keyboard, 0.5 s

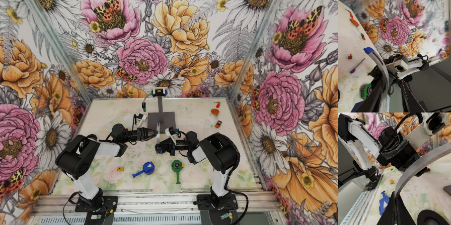R -57 742 388, -100 0 -1, -1 35 94, 5. L -74 684 429, 99 -7 8, -3 -90 -43, 37. Camera 887, 0 77 64, 100 0 0

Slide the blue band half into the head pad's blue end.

R> x5 L> s1
